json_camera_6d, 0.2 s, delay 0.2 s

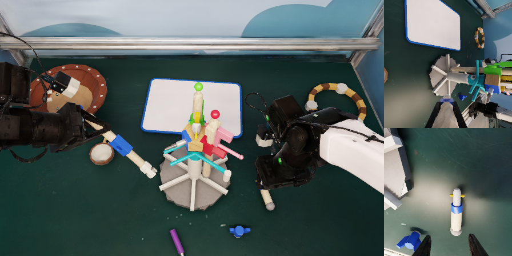R 184 130 670, -15 54 83, 96 -11 24, 43. L -189 3 589, 67 2 74, 70 -35 -62, 18. Camera 703, 1 -54 -84
{"right": {"position": [0.184, 0.130, 0.670], "rotation": [-0.220, -0.832, 0.510, 0.965, -0.107, 0.241], "gripper": 0.043}, "left": {"position": [-0.189, 0.003, 0.589], "rotation": [-0.246, -0.937, 0.247, 0.701, -0.348, -0.623], "gripper": 0.018}}

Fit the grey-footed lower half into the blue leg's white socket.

{"right": {"position": [0.194, 0.146, 0.669], "rotation": [-0.219, -0.796, 0.565, 0.971, -0.122, 0.204], "gripper": 0.044}, "left": {"position": [-0.189, 0.003, 0.589], "rotation": [-0.245, -0.938, 0.246, 0.701, -0.347, -0.623], "gripper": 0.000}}
